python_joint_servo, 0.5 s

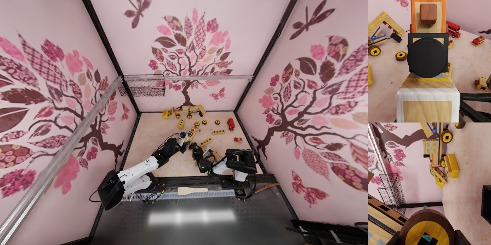R joints 74 103 23 74 60 97, 232 -20 129, 97 24 -4, -5 3 -100, 51. L joints -47 58 31 10 -1 -1, 245 42 203, 65 -69 -32, -73 -69 0, 31. Camera -140 80 871, 64 -3 -77, -4 -100 0
right.servo_j([1.295, 1.796, 0.407, 1.300, 1.054, 1.686])
right.gripper.move(0.051)
left.servo_j([-0.817, 1.018, 0.539, 0.168, -0.010, -0.014])
left.gripper.move(0.031)

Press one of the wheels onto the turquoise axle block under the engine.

right.gripper.move(0.010)
left.servo_j([-0.847, 1.018, 0.539, 0.180, -0.010, -0.014])
left.gripper.move(0.000)
